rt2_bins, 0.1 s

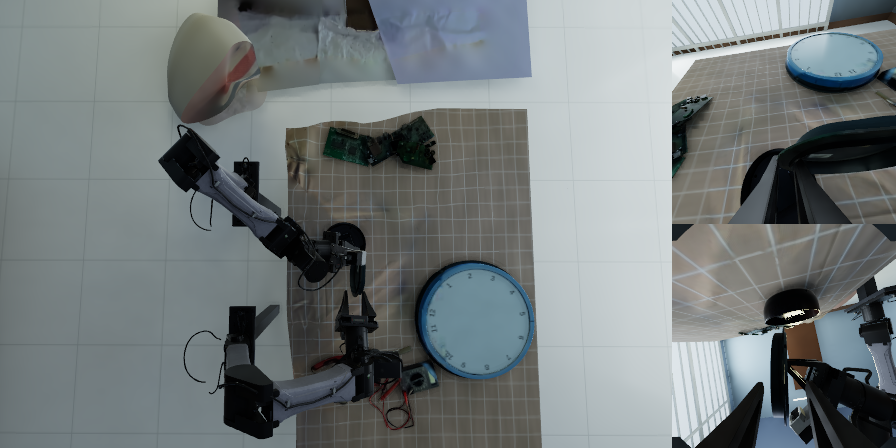R 341 -73 146, -2 89 -46, -98 8 20, 47. L 342 45 149, 83 -2 -56, -9 -99 -10, 17. Camera 291 49 1027, 0 8 -100, 100 0 0

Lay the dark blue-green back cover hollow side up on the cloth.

0 129 118 133 128 127 128 126 128 128 128 128 128 128 255
